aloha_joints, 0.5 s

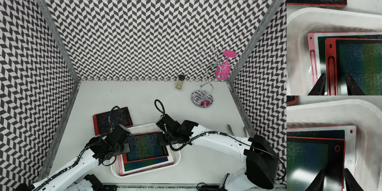R joints 53 92 65 -40 4 40, 229 -22 92, 28 26 -93, 23 -95 -19, 33. L joints -40 55 41 -49 -8 -52, 188 173 109, 41 -18 -89, 18 -95 27, 31. Camera -120 75 882, 63 0 -77, 1 -100 0
[-0.706, 0.960, 0.710, -0.854, -0.142, -0.913, 0.34, 0.919, 1.602, 1.126, -0.706, 0.066, 0.698, 0.36]

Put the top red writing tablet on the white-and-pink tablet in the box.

[-0.781, 1.012, 0.576, -0.628, -0.178, -1.004, 0.33, 0.975, 1.623, 0.998, -0.431, 0.044, 0.742, 0.35]
